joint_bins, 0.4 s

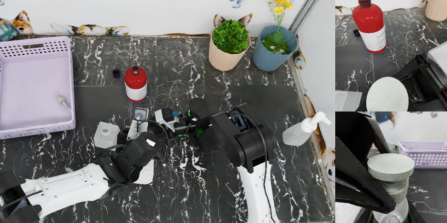R joints 20 136 56 71 -77 -9, 334 3 53, -16 99 -3, 99 16 1, 45. L joints -54 101 51 9 -35 -25, 330 7 97, 83 -17 -53, -21 -98 -1, 35. Camera -4 2 858, 45 -9 -89, -5 -100 7

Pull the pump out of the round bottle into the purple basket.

128 128 128 128 128 128 0 128 109 163 65 127 127 0
